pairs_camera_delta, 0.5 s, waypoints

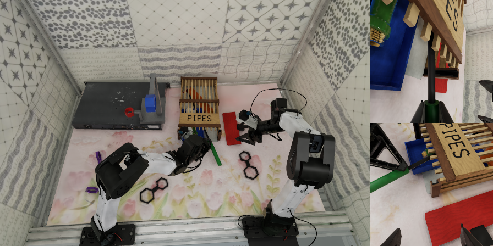R 238 41 961, -72 20 66, 28 -79 55, 67. L 103 86 984, 57 -29 77, 50 -62 -60, 17. Camera 928, -2 -57 -82

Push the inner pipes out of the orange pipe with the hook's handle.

R: grip=+1 | L: position x=+5 y=+16 z=-10 rotation rx=+0.1 ry=+1.8 rz=+2.8 grip=-17
